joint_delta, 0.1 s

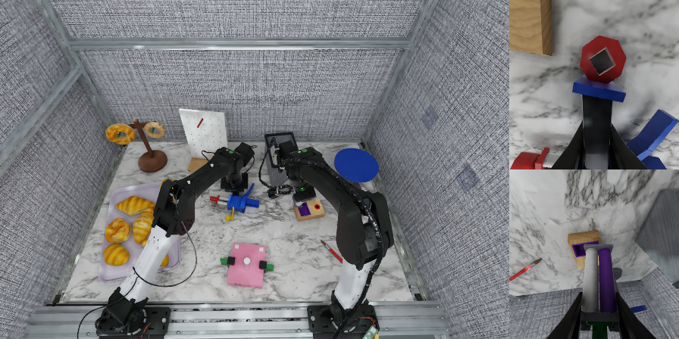R joints 22 104 88 -66 22 -77, 364 -226 135, 23 -31 -92, 97 15 20, 41. L joints -33 150 135 -66 -6 -32, 460 24 17, 18 0 -98, -1 -100 0, 25. Camera -128 -44 878, 63 -1 -78, -1 -100 0

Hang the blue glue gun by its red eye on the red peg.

R503517486474540501459 L500505504512493512475
